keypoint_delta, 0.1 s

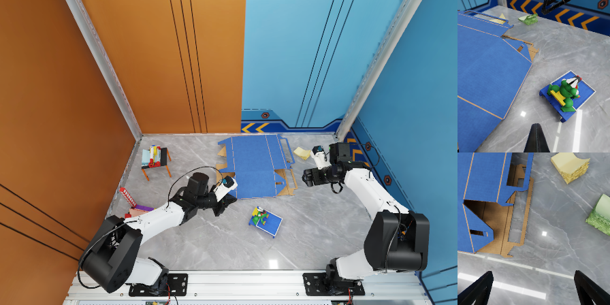R 349 746 503, -13 86 49, 98 3 21, 90. L 12 752 402, 83 48 28, 36 -10 -93, 0. Camera 875, -1 76 65, 100 1 0

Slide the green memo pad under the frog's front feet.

R532504527509498518522495497 L527518493512483475518482477
